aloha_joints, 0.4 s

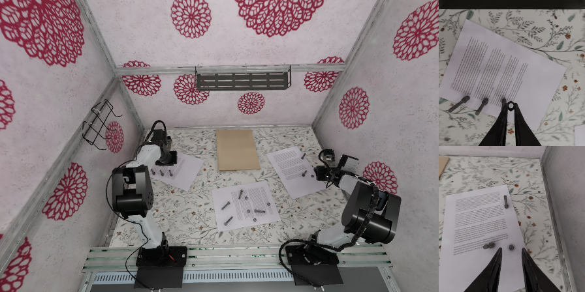R joints -29 90 44 -3 -20 -22, 366 -437 80, 71 1 -71, 1 -100 0, 32. L joints 4 106 77 -41 4 1, 419 317 89, 35 -5 -93, 2 -100 6, 12. Camera -125 61 880, 63 0 -77, -1 -100 -1
[0.062, 1.858, 1.340, -0.708, 0.076, 0.015, 0.12, -0.511, 1.578, 0.769, -0.056, -0.357, -0.377, 0.34]

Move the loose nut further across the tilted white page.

[0.067, 1.861, 1.326, -0.715, 0.042, 0.000, 0.00, -0.511, 1.577, 0.769, -0.056, -0.357, -0.377, 0.35]
